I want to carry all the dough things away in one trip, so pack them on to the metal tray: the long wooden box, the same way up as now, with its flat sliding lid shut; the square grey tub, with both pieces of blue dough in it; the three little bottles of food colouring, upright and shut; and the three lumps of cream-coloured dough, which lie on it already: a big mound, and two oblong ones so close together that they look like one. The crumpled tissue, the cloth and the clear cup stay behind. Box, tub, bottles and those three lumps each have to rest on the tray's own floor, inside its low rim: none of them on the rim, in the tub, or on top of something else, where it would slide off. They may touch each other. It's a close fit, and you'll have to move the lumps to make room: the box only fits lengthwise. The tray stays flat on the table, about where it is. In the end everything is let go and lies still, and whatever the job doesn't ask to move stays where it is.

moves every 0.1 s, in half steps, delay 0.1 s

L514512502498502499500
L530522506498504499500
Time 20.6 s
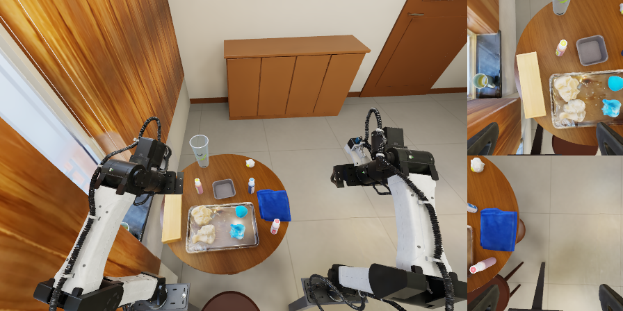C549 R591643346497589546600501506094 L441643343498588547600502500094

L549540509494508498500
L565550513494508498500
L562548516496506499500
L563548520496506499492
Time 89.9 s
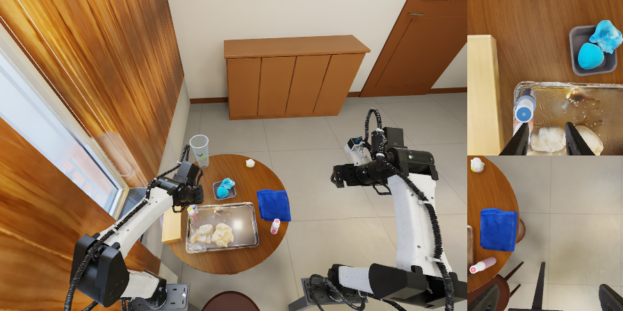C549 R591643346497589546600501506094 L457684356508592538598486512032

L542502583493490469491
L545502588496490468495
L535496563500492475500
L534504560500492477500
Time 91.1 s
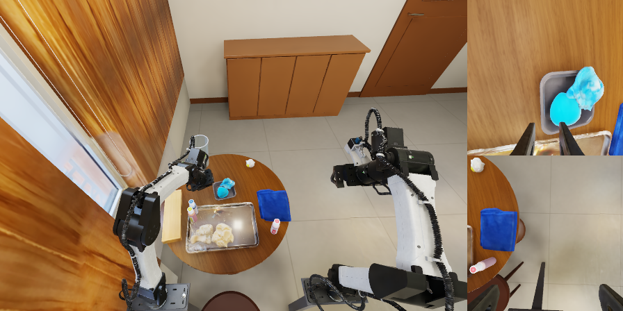C549 R591643346497589546600501506094 L468700380526591533592466519023

L509530506500496494500
L507530504499496496500
L505530503497494495500
L505528503497494495500
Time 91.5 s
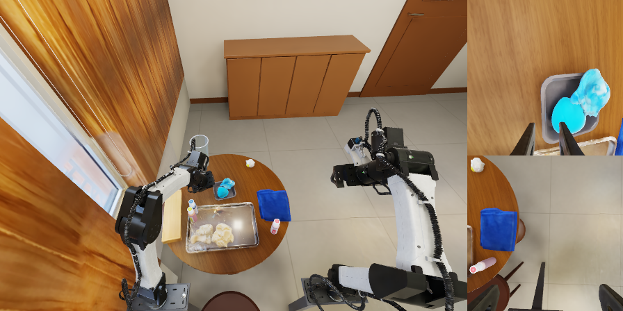C549 R591643346497589546600501506094 L468703380527590534592465519023

L505526503497496495500
L506528502497496497500
L506526500497496497500
L504520499497496497500
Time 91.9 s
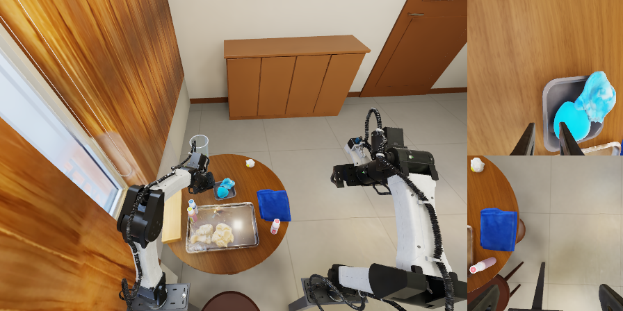C549 R591643346497589546600501506094 L468706381527590534592465519023

L504514499497496497500
L504510499497496497500
L504512499497496497500
L505512497497496497500
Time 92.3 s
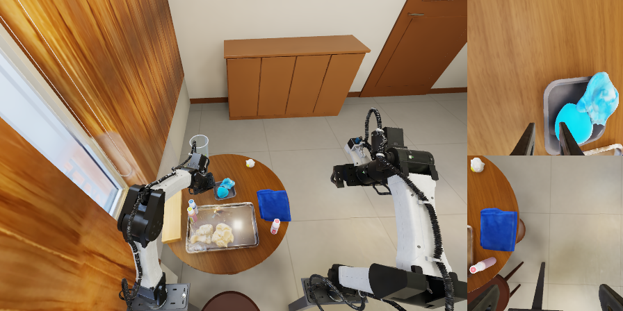C549 R591643346497589546600501506094 L468707381527590534592465519023

L505510497497496497500
L503506497
L502502499
hold
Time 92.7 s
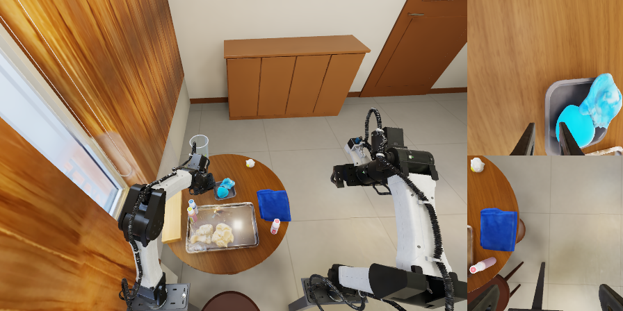C549 R591643346497589546600501506094 L468708381528590533591464521023

hold
L505516503
L510530511
L512544516
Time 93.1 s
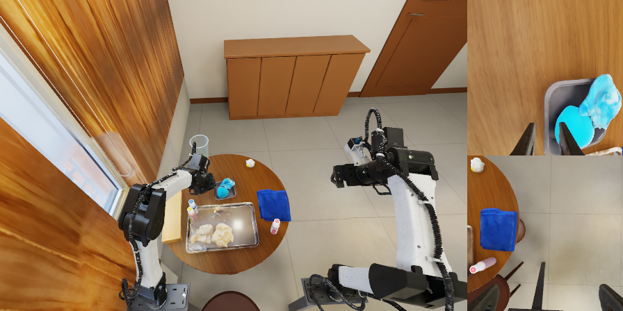C549 R591643346497589546600501506094 L469710382528590533591464522023

L514548518
L512526516
L511506513
L508494508
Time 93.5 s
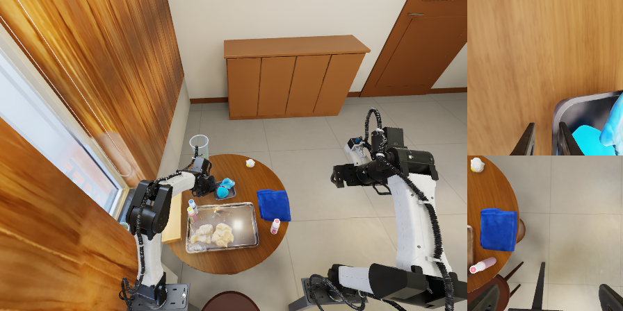C549 R591643346497589546600501506094 L469716383528590532590464523023

L507496506
L507496504
L505496503
L505496503
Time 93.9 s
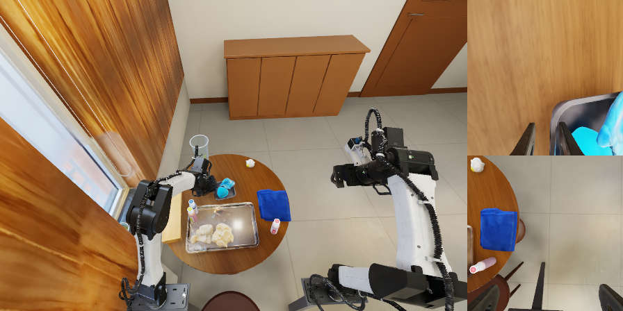C549 R591643346497589546600501506094 L470716383528590533590464523023

L503496503
L501496504502500501477
L501496504502500501477
L499496504500500500492
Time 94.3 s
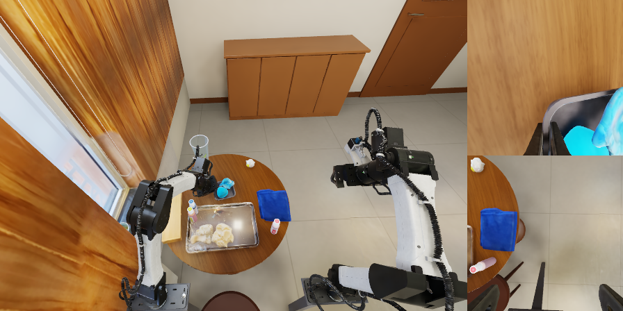C549 R591643346497589546600501506094 L471716383529590533590463522006

L497496503500500500494
L499496504500500500494
L499496504500500500494
L497480503
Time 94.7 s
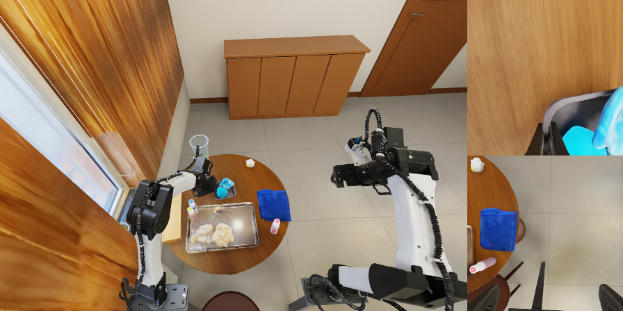C549 R591643346497589546600501506094 L471716383529590533590463522006

L498462501
L499430498
L499400496502502501494
L511392482502516501494
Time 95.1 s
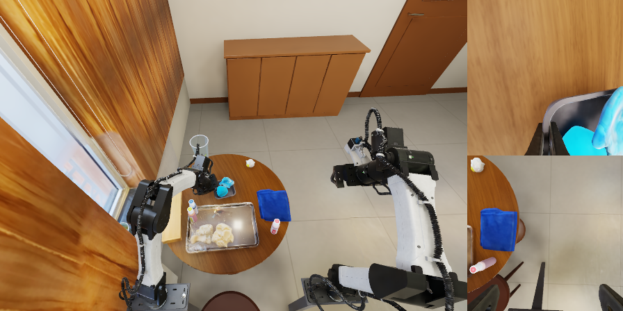C549 R591643346497589546600501506094 L471713384528591531591464523006

L521386468504530499494
L532400455506544500494
L543418445505552497494
L549436438503558495494
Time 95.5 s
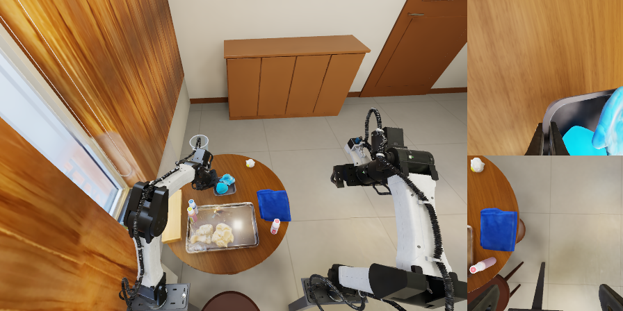C549 R591643346497589546600501506094 L473703381530592527594467511006

L551444437503560495494
L551444439506562493494
L552440441506562491494
L554442444507564489494
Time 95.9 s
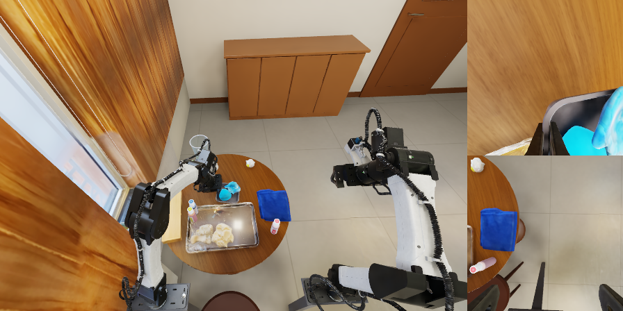C549 R591643346497589546600501506094 L479703373534593516594468487006

L552444441507564489494
L553452439505562489494
L552460435503562490494
L550464434503562490494
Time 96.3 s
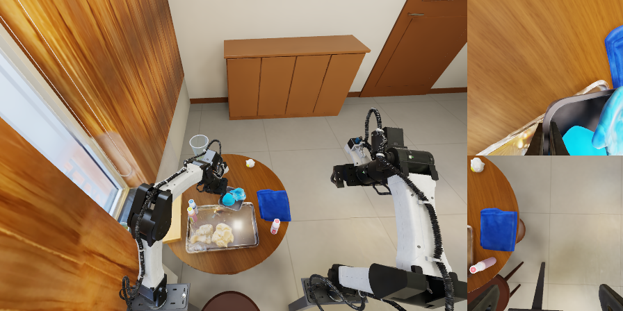C549 R591643346497589546600501506094 L486701367539592508586467462006

L548470434500562492494
L546478433498562491494
L547486432496562493494
L545496429493562494494
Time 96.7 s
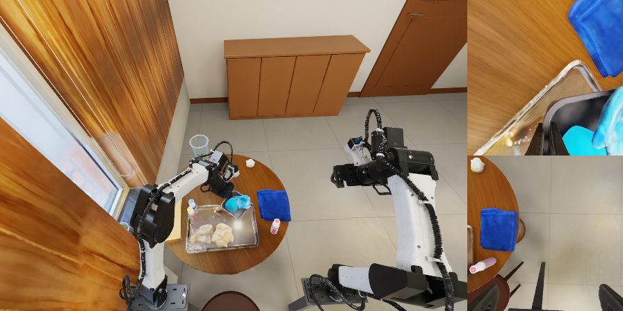C549 R591643346497589546600501506094 L493698361540591500572468438006

L542504426491562496494
L540504426489560495494
L539502428489560495494
L540500426489560495494
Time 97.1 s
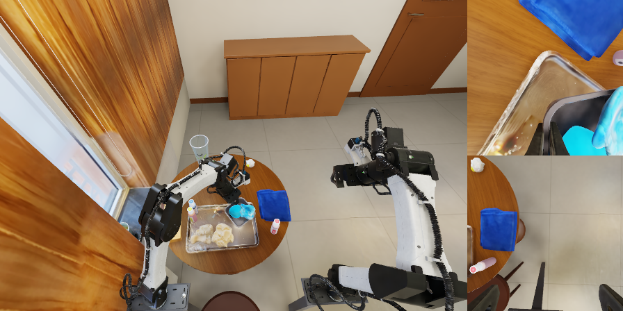C549 R591643346497589546600501506094 L500700355538592489553469421006

L539502423489560495494
L535506420488560497494
L533510422486558496494
L527518428486552498494
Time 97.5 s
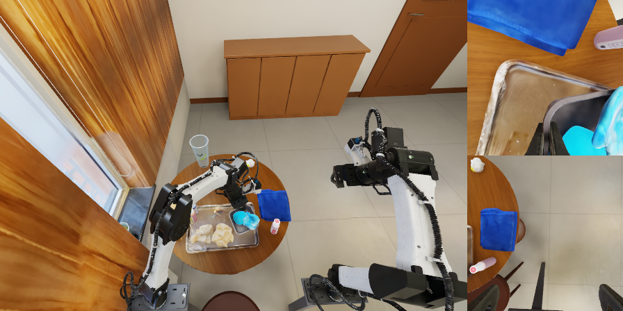C549 R591643346497589546600501506094 L507703348533592480529470409006

L519520437486544498494
L511518443486536498494
L504506453486526498494
L499504463486516496494
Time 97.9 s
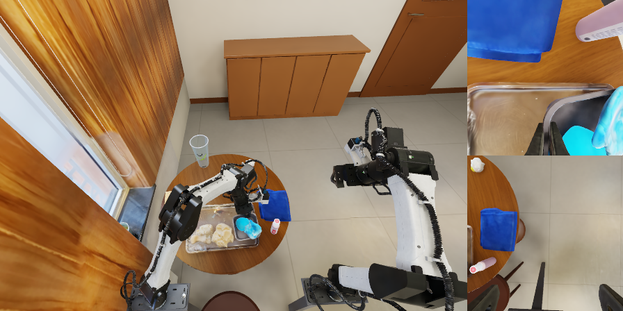C549 R591643346497589546600501506094 L511708343528592474513469406006

L496504468486510496494
L493508469486508498494
L495514470486506498494
L495520470486506498494
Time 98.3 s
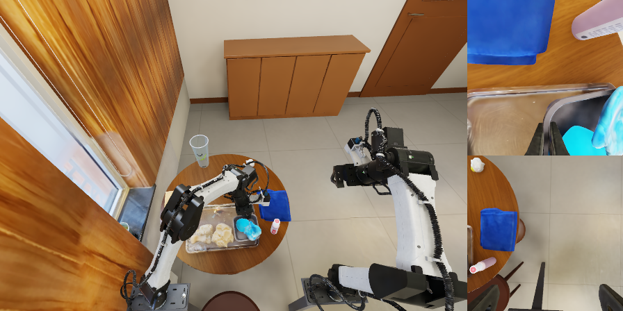C549 R591643346497589546600501506094 L511709343527592473510469405006

L495520470486504498494
L495520470486504496494
L494516467486504498494
L494510467486504498494
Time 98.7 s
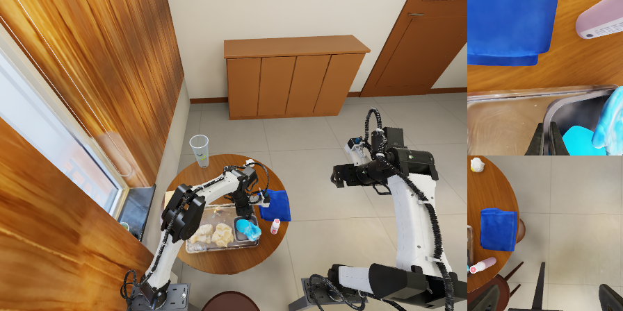C549 R591643346497589546600501506094 L511711343527592473510469405006

L495506470486504498494
L495506470486504498494
L493506469486504498494
L494506467486504498494
L495504472488504499494
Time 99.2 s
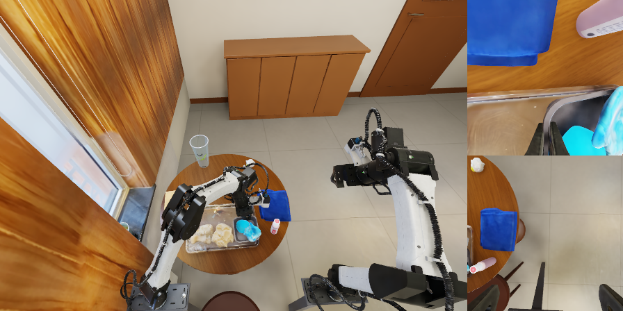C549 R591643346497589546600501506094 L511712342527592471510468406006

L497502479490504497494
L498498485494502498494
L495498486
L496498493
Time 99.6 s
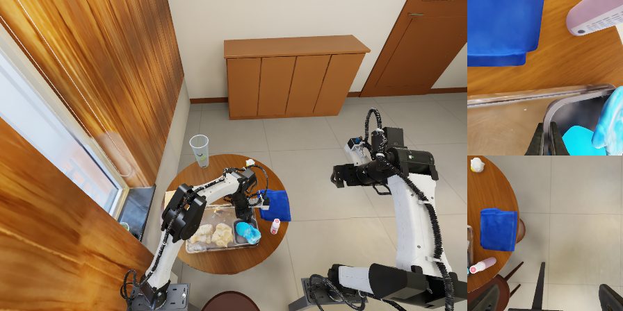C549 R591643346497589546600501506094 L510713339528590468508464407006

L497494497
L499494498
L498494499
L498494499
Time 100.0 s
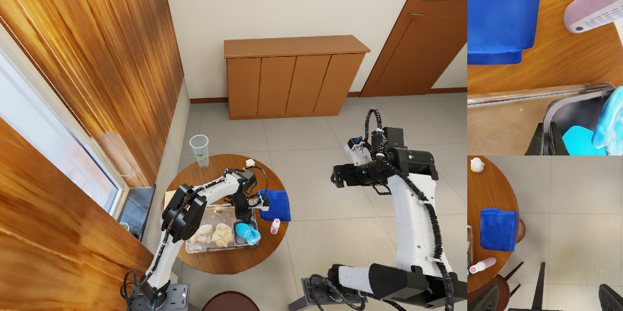C549 R591643346497589546600501506094 L510713339528590467508464407006

L498494499
L499496502
L499496502
L499496502
L501496502
L499496502
L499496502
L499496502
L499496502
L501496502
L498502499
L494508498
L494508498
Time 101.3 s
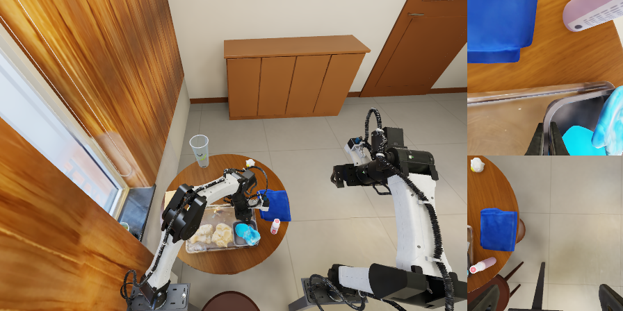C549 R591643346497589546600501506094 L510713338527590466508463408006

L498504501
L502498507
L502498507
L502500507
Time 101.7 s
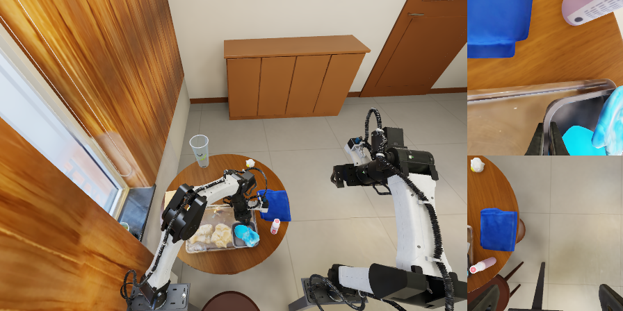C549 R591643346497589546600501506094 L509714338527590466509462408006

L502498507
L502500507
L502500507
L502500507502500499514
L502500507502500499511
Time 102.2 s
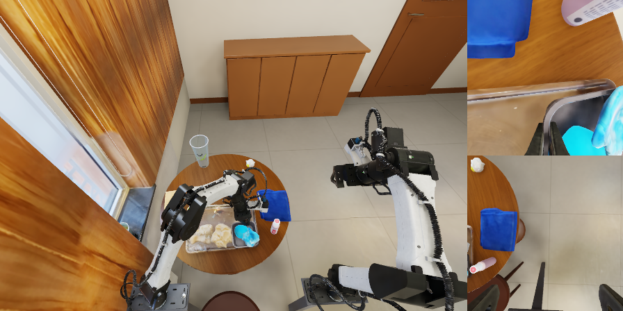C549 R591643346497589546600501506094 L509714338527590466508463408008

L502500507502500501509
L501500504
L501500504
L503500505
L500490508
L497482512
L495470513
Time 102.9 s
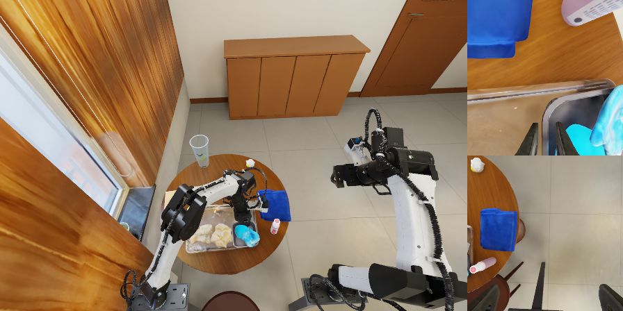C549 R591643346497589546600501506094 L510713338528590467508463407017

L488462513
L480444511
L471428515
L474420512499498504500
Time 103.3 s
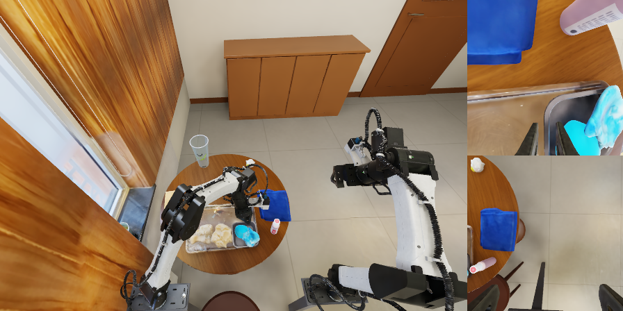C549 R591643346497589546600501506094 L510708341529590468507465407017

L478420505501496504500
L505422483509488506512
L531426467516478508512
L549434461522470512522
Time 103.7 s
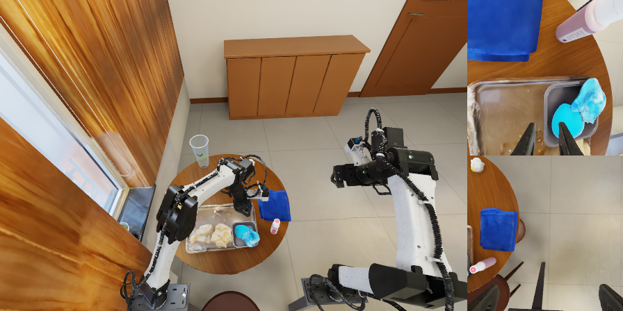C549 R591643346497589546600501506094 L511696342531591474511470405029

L565446455526466511516
L550472474522468512508
L547484487524462512510
L547488494526460513509
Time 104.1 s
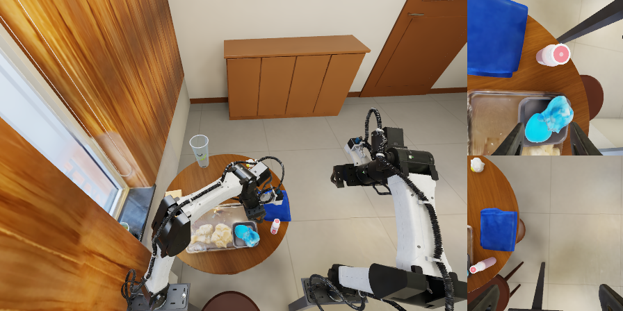C549 R591643346497589546600501506094 L521687332530595486520480404048

L546482499526462511505
L550476499527466507500
L550474507526468503500
L540486512524470504500
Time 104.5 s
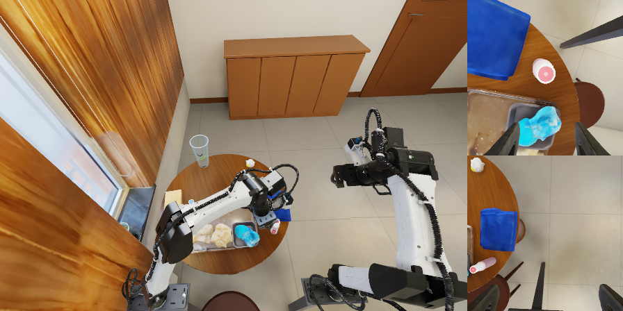C549 R591643346497589546600501506094 L528684328526597499533490406053

L536494513519474505500
L525504517515480506500
L518522519511484507500
L508542519506488510500
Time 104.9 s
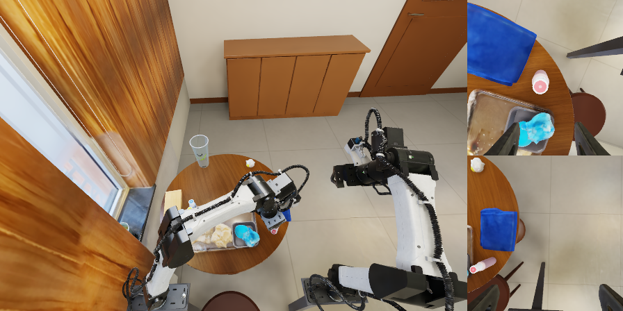C549 R591643346497589546600501506094 L532679327528596508539496408053

L510550517504490509500
L512554516504492509500
L514558516504492509500
L515560514504492509500
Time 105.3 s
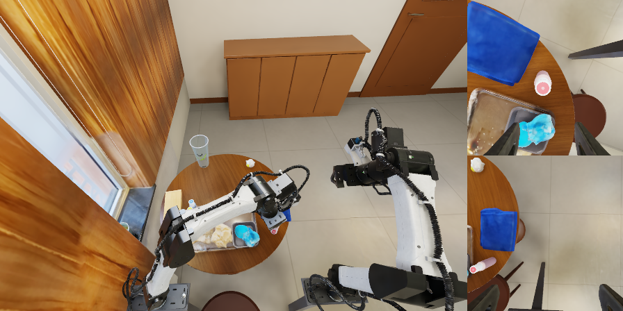C549 R591643346497589546600501506094 L532681328527596509541497409053

L511556513504494509500
L509550513504494509500
L509544513504494507500
L509544513502494507500
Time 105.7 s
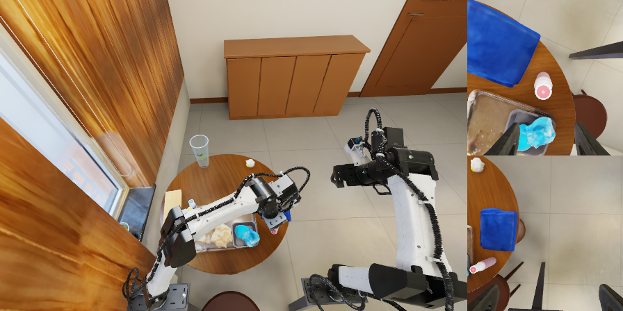C549 R591643346497589546600501506094 L533682328527596509542497409053

L508544510502494507500
L508544510502494509500
L506540508502496509500
L505524505503498505500
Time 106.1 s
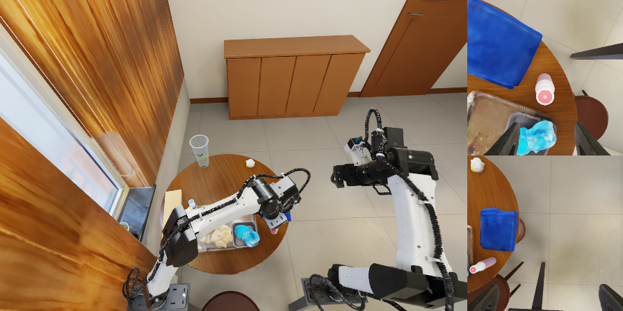C549 R591643346497589546600501506094 L534687329523597510543498410053

L503504505
L501494504
L499492502
L498494499
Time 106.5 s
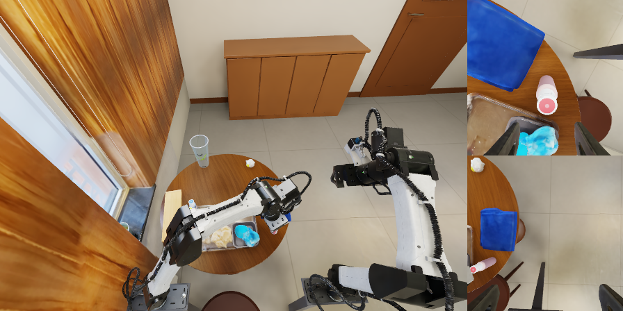C549 R591643346497589546600501506094 L534689330523597511544500410053

L496494499
L496494499
L498494499
L498492499
L498492499
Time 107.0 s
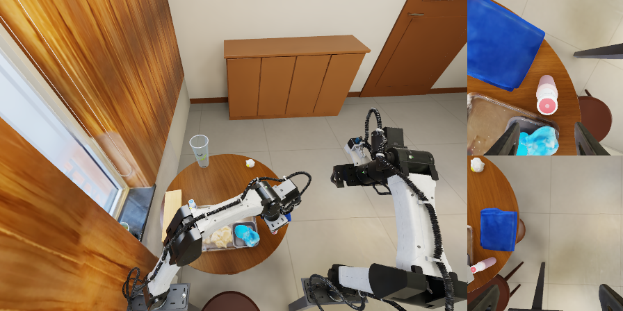C549 R591643346497589546600501506094 L534689330522597511544500410053

L498492499
L500490500
L500490500
L500490500
L500490500
L500490500
L500492500
L500492500
L500494500
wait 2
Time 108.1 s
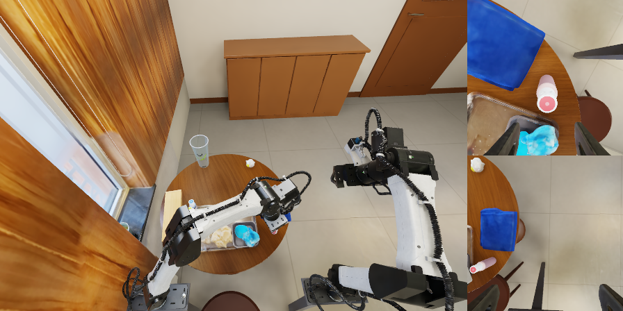C549 R591643346497589546600501506094 L534688330523597511544500410053

hold
L506514502
L509528504
L513544505
L514560508
L516570508
L520578509
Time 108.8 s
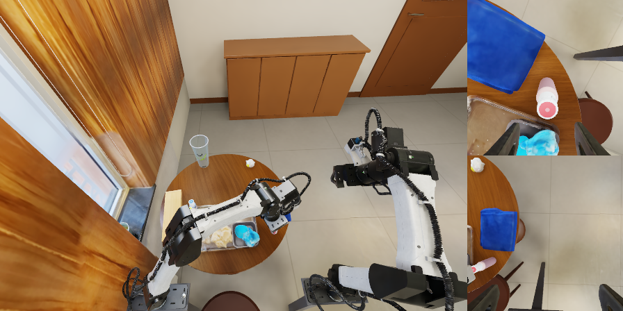C549 R591643346497589546600501506094 L535691330524596512544500410053

L522584510
L520596509
L513588505496500507500
L508574502494500507500
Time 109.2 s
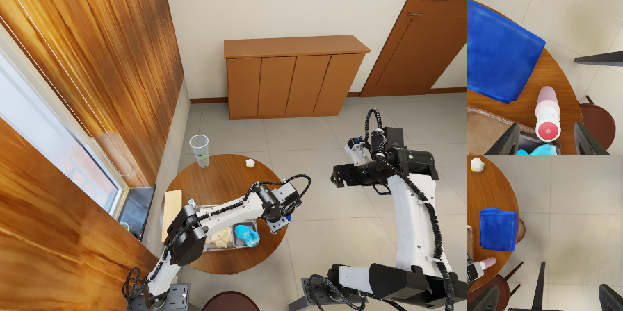C549 R591643346497589546600501506094 L537696331526596513544500410053

L506556502497500505500
L504550501497500505500
L502552499496500507500
L501552498494500507500
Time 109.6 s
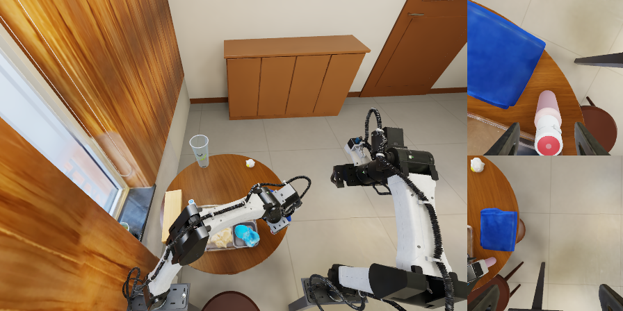C549 R591643346497589546600501506094 L538698332526596513544500410053

L499548498494500507500
L499534498497500505500
L501512498498500501495
L502498501500500500495
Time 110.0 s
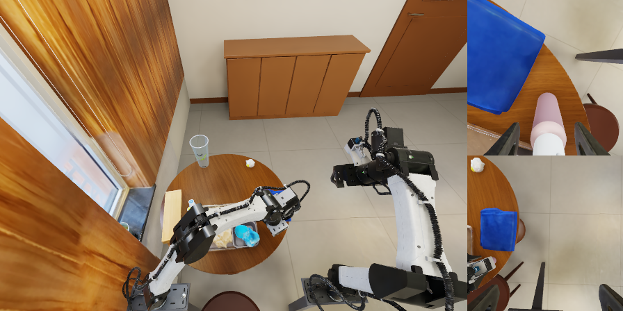C549 R591643346497589546600501506094 L537704332523597511544500410051

L502494501501500498490
L502496501500500500490
L502496501500500500490
L502496501500500500490
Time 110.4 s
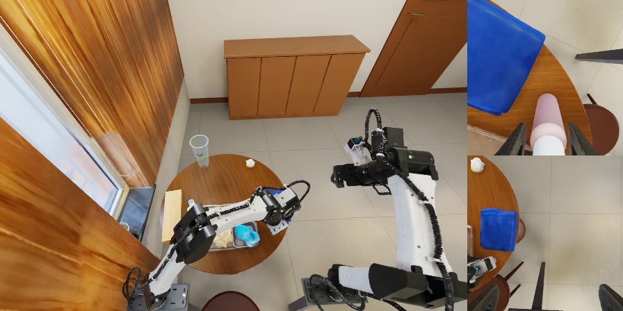C549 R591643346497589546600501506094 L538704332523597511544500410038

L502496501500500500490
L502496501500500500490
L502496501500500500490
L502496501500500500490
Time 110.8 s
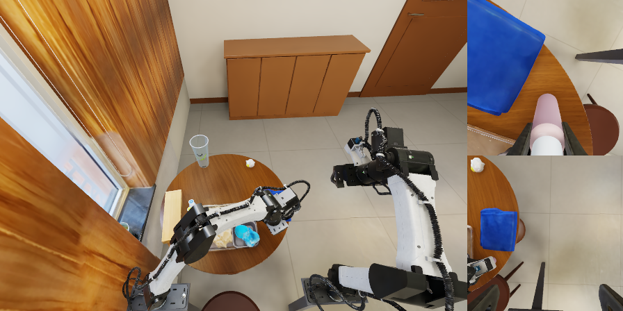C549 R591643346497589546600501506094 L538704332523597511544500410024

L500496500500500500490
L498496499500500500490
L499498498500500500495
L498498499500500500495
